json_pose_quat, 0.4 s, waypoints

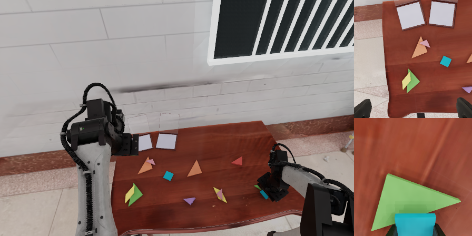R 230 -300 23, 10 -8 -99, -87 -49 -5, 37. L 277 277 308, 46 1 -89, 2 -100 0, 94. Camera -93 75 824, 70 1 -71, -1 -100 -2
{"right": {"position": [0.230, -0.300, 0.023], "rotation": [0.009, 0.860, -0.505, 0.066], "gripper": 0.037}, "left": {"position": [0.277, 0.277, 0.308], "rotation": [0.001, -0.971, -0.009, -0.239], "gripper": 0.094}}

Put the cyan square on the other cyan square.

{"right": {"position": [0.245, -0.248, 0.073], "rotation": [0.010, 0.892, -0.448, 0.063], "gripper": 0.033}}
